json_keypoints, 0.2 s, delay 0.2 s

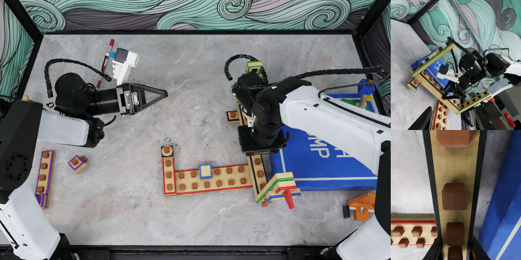R 267 -144 64, -1 1 -100, 11 -99 -1, 31. L 357 89 191, 10 -99 6, -59 -1 81, 51. Camera -3 7 717, 45 0 -89, 0 -100 0
{"right": {"points": [268.6, -145.1, 183.7, 264.3, -118.7, 63.9, 269.8, -169.7, 63.5]}, "left": {"points": [344.4, 207.7, 183.5, 335.6, 88.2, 219.7, 377.7, 88.9, 162.5]}}

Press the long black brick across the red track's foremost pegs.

{"right": {"points": [268.6, -142.8, 176.9, 265.9, -123.3, 57.0, 269.9, -160.6, 56.8]}, "left": {"points": [344.7, 207.5, 183.5, 335.7, 88.0, 219.8, 378.1, 88.7, 162.0]}}
